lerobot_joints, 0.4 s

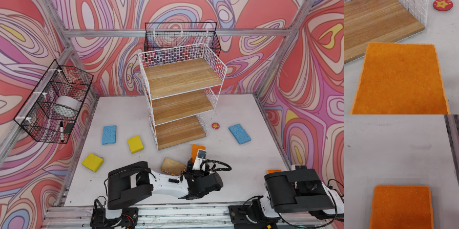R joints -92 74 33 -52 -51 -94, 124 -468 71, 78 0 -63, 0 -100 0, 91. L joints -79 110 61 -6 -56 -45, 218 -75 80, 87 -16 -46, -21 -98 -6, 56. Camera -107 51 857, 62 -1 -78, -2 -100 0
{"right_j1.pos": -92.4, "right_j2.pos": 73.6, "right_j3.pos": 32.5, "right_j4.pos": -52.1, "right_j5.pos": -51.3, "right_j6.pos": -93.7, "right_grip.pos": 100, "left_j1.pos": -78.8, "left_j2.pos": 109.7, "left_j3.pos": 60.9, "left_j4.pos": -5.8, "left_j5.pos": -55.9, "left_j6.pos": -45.0, "left_grip.pos": 62}

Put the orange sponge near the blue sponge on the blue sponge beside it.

{"right_j1.pos": -92.4, "right_j2.pos": 73.6, "right_j3.pos": 32.5, "right_j4.pos": -52.1, "right_j5.pos": -51.3, "right_j6.pos": -93.7, "right_grip.pos": 100, "left_j1.pos": -80.4, "left_j2.pos": 95.8, "left_j3.pos": 48.3, "left_j4.pos": -7.7, "left_j5.pos": -58.0, "left_j6.pos": -49.9, "left_grip.pos": 49}
